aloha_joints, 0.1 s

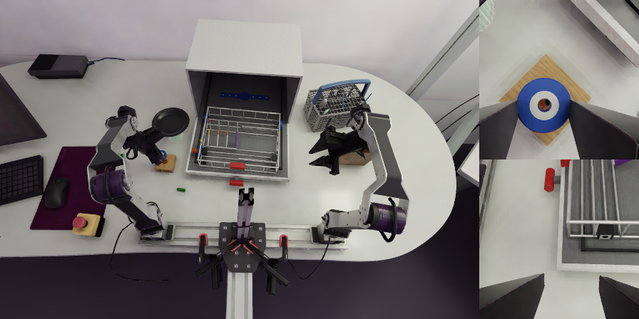R joints -9 77 62 -76 -36 -95, 220 -227 194, 8 57 -82, 100 -8 4, 41. L joints 17 90 55 -49 15 65, 284 323 87, 17 -20 -97, -77 -63 -1, 39. Camera -188 14 920, 48 0 -88, 2 -100 1
[0.293, 1.577, 0.968, -0.863, 0.256, 1.131, 0.44, -0.156, 1.346, 1.090, -1.328, -0.623, -1.661, 0.46]

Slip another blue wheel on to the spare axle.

[0.279, 1.591, 0.956, -0.844, 0.256, 1.113, 0.00, -0.156, 1.347, 1.090, -1.328, -0.623, -1.661, 0.47]
